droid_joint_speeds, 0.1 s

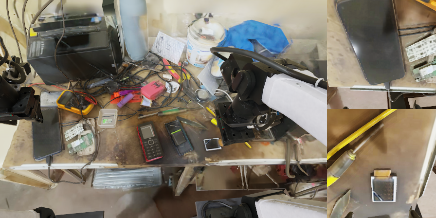R joints 6 78 51 -63 0 95, 210 -206 70, 0 1 -100, -100 -3 0, 48. L joints 14 91 73 -74 1 14, 262 297 121, -1 -1 -100, 0 -100 1, 56. Camera 6 0 578, 50 -8 -86, -9 -100 4

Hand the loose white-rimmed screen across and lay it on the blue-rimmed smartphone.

[0.00, 0.00, 0.01, 0.00, -0.03, 0.03, 0.48, 0.00, 0.00, 0.00, 0.00, 0.00, 0.00, 0.39]
